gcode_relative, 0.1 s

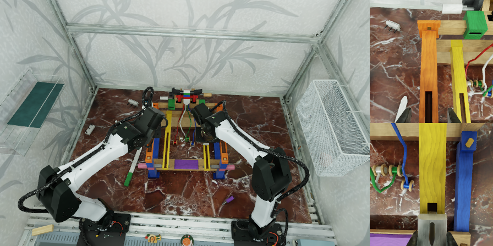R 344 -91 134, 32 2 -95, 5 -100 -1, 26. L 343 144 221, 72 4 -69, 6 -100 1, 36. Camera -155 -23 967, 57 3 -82, 6 -100 0

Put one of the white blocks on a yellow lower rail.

T1 G91 G1 X2.8 Y0.1 Z0.4 A0.0 B0.0 C0.0 S23.4
T2 G91 G1 X0.0 Y0.0 Z0.0 A0.0 B0.0 C0.0 S35.5
